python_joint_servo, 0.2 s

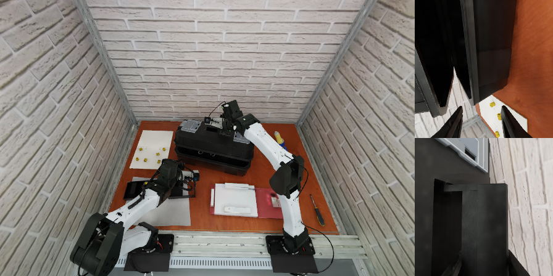R joints 32 125 129 -48 4 -56, 506 -7 237, 63 30 -71, 77 -17 61, 43. L joints -23 66 27 8 -8 86, 328 190 132, 83 -21 -52, -50 13 -86, 43. Camera -118 60 895, 63 0 -78, 1 -100 1
right.servo_j([0.559, 2.188, 2.245, -0.841, 0.078, -0.985])
right.gripper.move(0.043)
left.servo_j([-0.401, 1.156, 0.469, 0.142, -0.138, 1.499])
left.gripper.move(0.043)

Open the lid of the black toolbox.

right.servo_j([0.557, 2.175, 2.230, -0.848, 0.066, -0.972])
right.gripper.move(0.000)
left.gripper.move(0.044)
